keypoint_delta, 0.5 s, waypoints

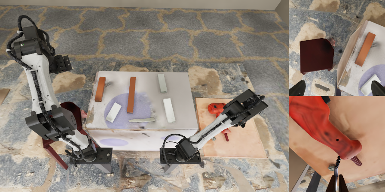R 544 915 388, -11 99 -1, 82 8 -57, 5. L -388 550 491, -18 89 43, 92 0 39, 94. Camera 1007, 1 84 55, 100 -2 0

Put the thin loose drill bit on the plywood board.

R555525475514501506506499514 L500500501501500499501500499
